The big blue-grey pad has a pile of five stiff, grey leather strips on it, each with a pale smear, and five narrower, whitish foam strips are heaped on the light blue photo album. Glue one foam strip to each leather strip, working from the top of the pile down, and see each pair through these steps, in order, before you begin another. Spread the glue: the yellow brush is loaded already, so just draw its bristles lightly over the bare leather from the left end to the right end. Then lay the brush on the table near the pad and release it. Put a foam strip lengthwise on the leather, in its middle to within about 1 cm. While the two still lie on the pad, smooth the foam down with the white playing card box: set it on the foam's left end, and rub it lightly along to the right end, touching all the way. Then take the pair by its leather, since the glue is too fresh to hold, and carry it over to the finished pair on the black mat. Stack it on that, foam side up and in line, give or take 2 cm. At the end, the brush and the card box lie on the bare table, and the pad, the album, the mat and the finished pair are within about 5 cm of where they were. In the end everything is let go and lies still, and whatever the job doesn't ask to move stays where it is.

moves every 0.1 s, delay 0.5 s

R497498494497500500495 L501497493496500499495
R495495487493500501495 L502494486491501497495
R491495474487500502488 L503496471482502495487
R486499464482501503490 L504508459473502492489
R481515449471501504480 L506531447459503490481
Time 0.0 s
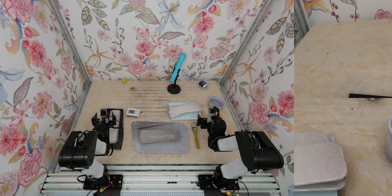C549 R596690382508532594600492494092 L429682381480511597597515518092

R479528437462502504484 L508549438448504488486
R481535430458503504478 L510560427441505486479
R483539426456505503486 L511560416438506484486
R489541430459506502484 L513554416442505484484
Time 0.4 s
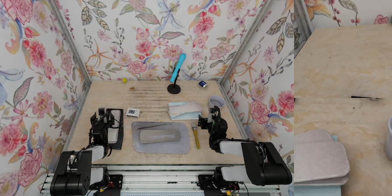C549 R593684377507536593600493495079 L430673375481514597598513517077

R494536437464506500491 L515549420448506485490
R500525452474507500492 L516539435460506488491
R501513466482506500500 L514530450470505491500
R502504481490505500500 L511516469482504494500
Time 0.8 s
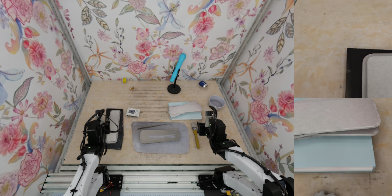C549 R583688361501562579600498501051 L430679360485550585599511511051

R502498491496504500500 L508505484491503496500
R502496497499503500500 L504499493496502497500
R502494500 L503496498498502498500
R501493501 L502495500
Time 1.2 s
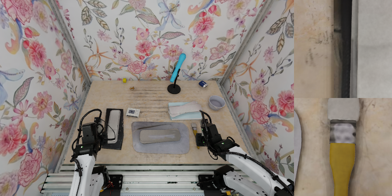C549 R579699345501583556600499500039 L432690340494581558600503506039

R501493501 L502494501
R501494502 L502495501
R501496502 L501498500
hold
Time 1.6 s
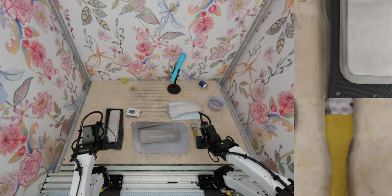C549 R580700342502586552600498498039 L433692336497586551600501505039

hold
hold
hold
hold
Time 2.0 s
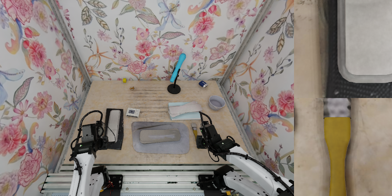C549 R580698342503585553600499496039 L434691336498586551600500503039

R499503500
R498506501
R498507501
R497509501
R497511501
R497512500
R498515499499499500500
R499516498
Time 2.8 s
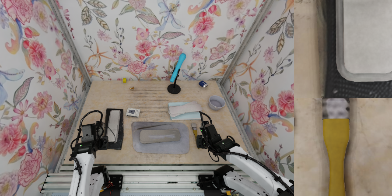C549 R580698343504585552600498496039 L434691336499586551600500503039

R499515498
R499515498
R499516498
R499515497
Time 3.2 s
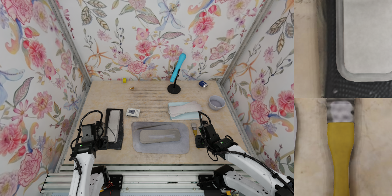C549 R579699344503585553600499496039 L434691336499586551600500503039

R499515497
R499515497
R499515497
R500516497
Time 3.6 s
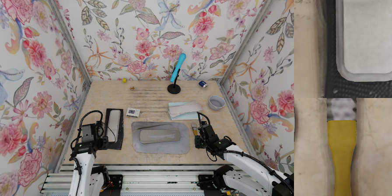C549 R579702344503585553600499496039 L434691336499586551600500503039

R499515497
R500514497
R500514497
R500515497
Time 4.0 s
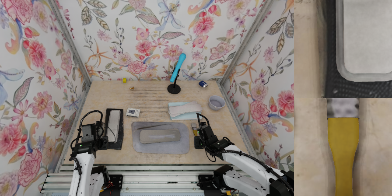C549 R578704344503585553600498497039 L434691336499586551600500503039

R500515497
R500515496
R500515497
R500514497
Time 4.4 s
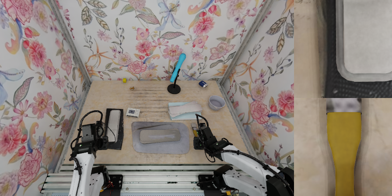C549 R578707344503585553600499497039 L434691336499586551600500503039

R501515496
R502518493
R503519490497499499500
R500500500500500500500
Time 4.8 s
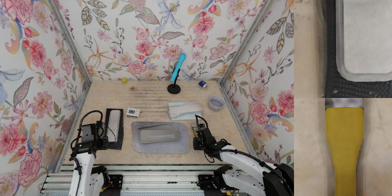C549 R578709344503585553600499497039 L434691336499586551600500503039

R500500500500500500500
hold
hold
hold
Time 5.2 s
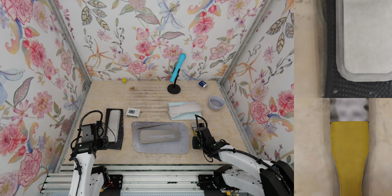C549 R577709347502582557600500496039 L434691336499586551600500503039

R502500491497499499500
R504499483494498499500
R504499485494498499500
R502501489495498499500
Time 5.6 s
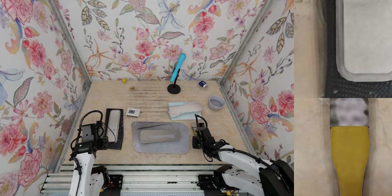C549 R577709347503582557600500496039 L434691336498586551600500503039

R500504492496498499500
R499504494497498500500
R499503496497498500473
R498503497498498500473
R498502498498499500486
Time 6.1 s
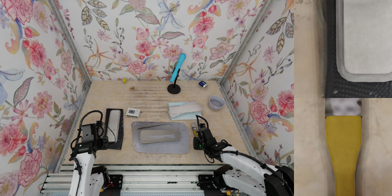C549 R578708344503584555600499496039 L434691336498586551600500503039

R499502498
R499502499
R499502498
R499502498499499500506
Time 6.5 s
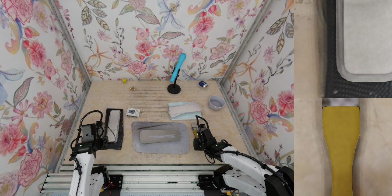C549 R579708343503585553600499496017 L434691336498586551600500503039

R500502498
R500502498
R500501498
hold
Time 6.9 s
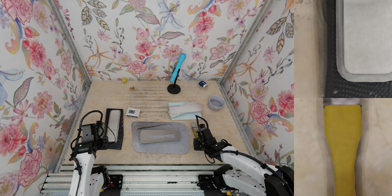C549 R579708343503585553600498496017 L434691336498586551600500503039

hold
R500501499
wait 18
R501494499
R501486499498500500500
R499469499496499500500
R499454502495499500500
R485446500495499499500
R473448494492499499500
R457465483489500497500
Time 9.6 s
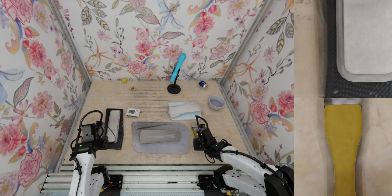C549 R578708342502586551600499498017 L434691336498586551600500503039

R450478478488503496500
R446486478489506496500
R445485482491508497500
R442482487493509498500
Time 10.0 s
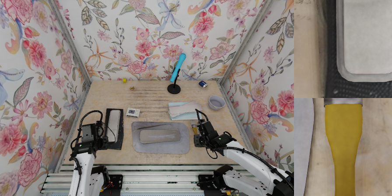C549 R572694342497589545600501504017 L434691336498586551600500503039

R439481488494508499500
R437483488493507500500
R437484486492507500500
R437486486491506499500
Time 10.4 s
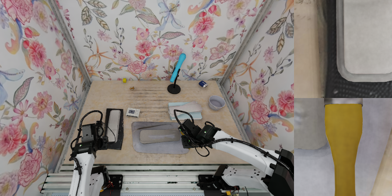C549 R551689334499596528599498512017 L434691336498586551600500503039

R437486485490505499500
R443489487491504499500
R450491488491503498500
R463498492492503497500
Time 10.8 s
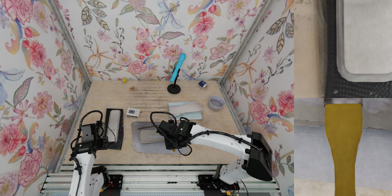C549 R528685329500598519599498512017 L434691336498586551600500503039

R471504496494502497500
R484508500496502497500
R490508502498502497500
R495503503
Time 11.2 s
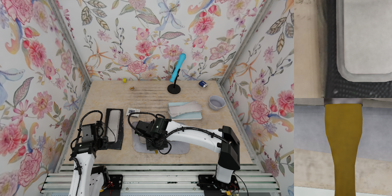C549 R505682325498600507599501512017 L434691336498586551600500503039

R497499505
R498498505502502500500
R498498506503502500500
R498498506503502500500
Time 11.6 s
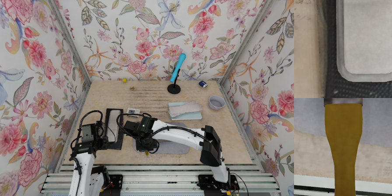C549 R497685323501600499599499512017 L434691336498586551600500503039

R498498507503502500500
R499499506503502500500
R500500506503501499500
R501501505
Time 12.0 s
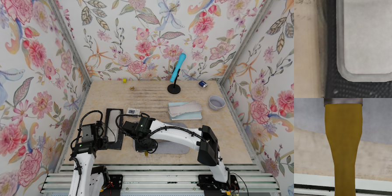C549 R497685322501600498599499512017 L434691336498586551600500503039

R501501503
hold
hold
hold
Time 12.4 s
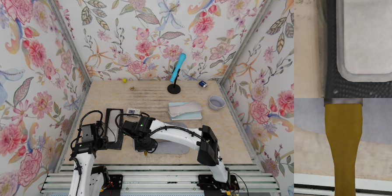C549 R496684323501600499599500510017 L434691336498586551600500503039

hold
hold
R500506500
R500513500
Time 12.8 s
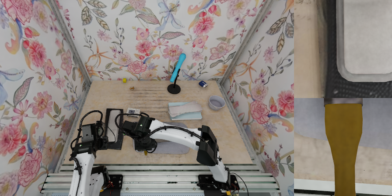C549 R496685324502600500599498510017 L434691336498586551600500503039

R500517500
R500519500
R497512501
R496507501
R503503501
R510501501
R521501501
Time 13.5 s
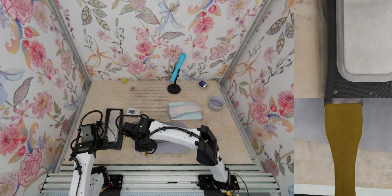C549 R497689323503600500599497510017 L434691336498586551600500503039

R528498501
R534496502
R533494504501500504500
R531494504501499505500
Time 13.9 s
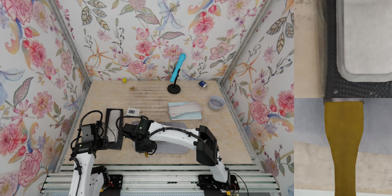C549 R498691323503600500599497511017 L434691336498586551600500503039

R530495504501498505500
R530496503502498505500
R530497502502498505500
R531498502502498505500
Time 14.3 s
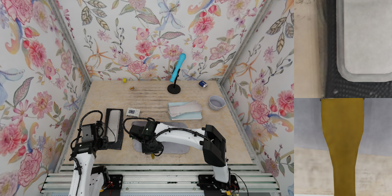C549 R509693322506600499599494509017 L434691336498586551600500503039

R531498503502498505500
R531499504502497505500
R531499503501497504500
R531500503501497504500
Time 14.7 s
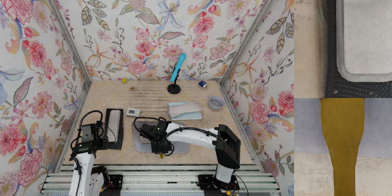C549 R521693322506600499600495508017 L434691336498586551600500503039

R531501502501497504500
R532502501501497504500
R533502501501496503500
R533502501501496503500
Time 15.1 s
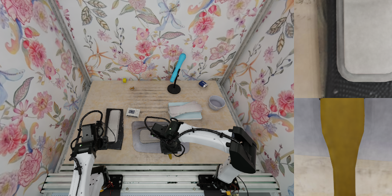C549 R532694322504600499600496507017 L434691336498586551600500503039

R533502501501496503500
R526489501506496503500
R518476501511496504500
R522471510517498504500
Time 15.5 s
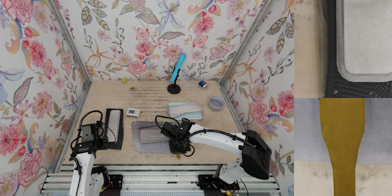C549 R544695323504600499600496507017 L434691336498586551600500503039

R532473517519501502500
R549494528515504500500
R561512536511507498500
R557527535508505497500
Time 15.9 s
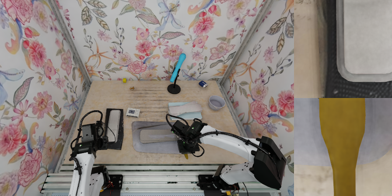C549 R553693323501600503600498507017 L434691336498586551600500503039

R543531533509501499500
R521532528509495501500
R509534524509493503500
R499528519508493503500
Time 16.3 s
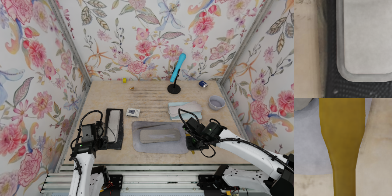C549 R567688330501598518600500497017 L434691336498586551600500503039

R495522516507494504500
R492509516508495504500
R492503514507497504500
R493500510506497504500
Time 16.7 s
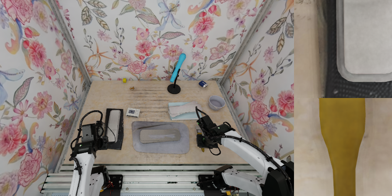C549 R581700335506598519600496491017 L434691336498586551600500503039

R495500507504498503500
R495500504503498503500
R496500503502498503500
R496500503502498502500
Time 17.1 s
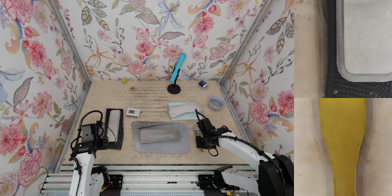C549 R581706337505597522600496494017 L434691336498586551600500503039

R497500502
R498499502
hold
hold
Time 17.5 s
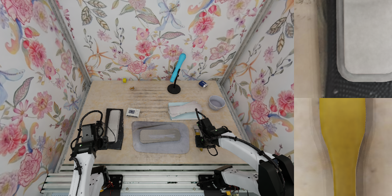C549 R580706338503597524600498495017 L434691336498586551600500503039

hold
hold
hold
hold
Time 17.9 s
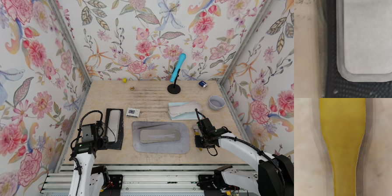C549 R579706339502597525600499496017 L434691336498586551600500503039

R501503500
R501507500
R501509500
R500510500
R500508500
R500506500
R500504500499500500522
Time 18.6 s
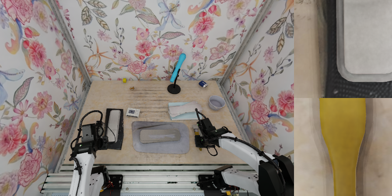C549 R579706339502597526600499496017 L434691336498586551600500503039

R501503500499500500522
R500503499499500500514
R501503499
R501502498
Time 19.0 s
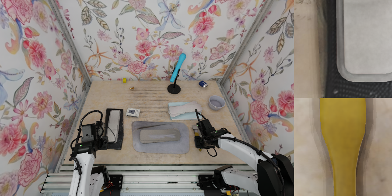C549 R579708339502597526600499496017 L434691336498586551600500503039

R501502498
hold
hold
R500493500
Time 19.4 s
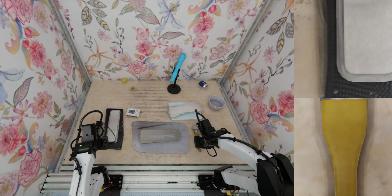C549 R579708339501597526600500496038 L434691336498586551600500503039

R500486500
R499472504
R498457509
R496454521501488500500
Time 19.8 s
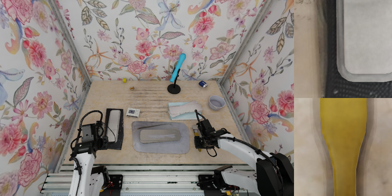C549 R579709339501597525600499496038 L434691336498586551600500503039

R496461526500477499500
R494476535497463498500
R491488542496454497500
R487492549497447498500
R485492553499444499500
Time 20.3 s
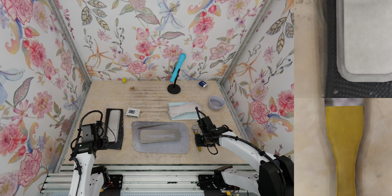C549 R579699342500596527600500498038 L434691336498586551600500503038

R484490555500443500505
R483491555500442501505
R484492553499442501500
R484493549498442501500
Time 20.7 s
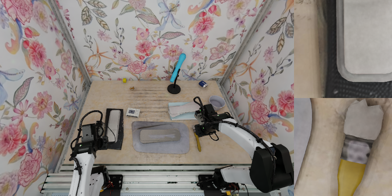C549 R578695356495598521595498532038 L434691336498586551600500503038

R485494544497444500500
R486495539496445500500
R489496529495452500500
R491497520494458500500
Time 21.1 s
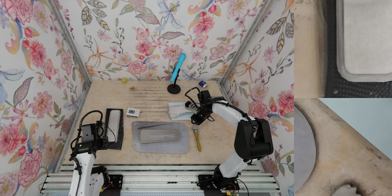C549 R574693377485598516565497576042 L434691336498586551600500503038

R494498505492468500500
R495498497492476500500
R497499488491485501500
R497500486492491501500
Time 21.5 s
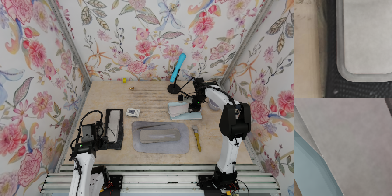C549 R570692398481598509519494598042 L434691336498586551600500503038

R497501486493496502500
R497501488494498502500
R496501490495499502500
R497501491495499502500
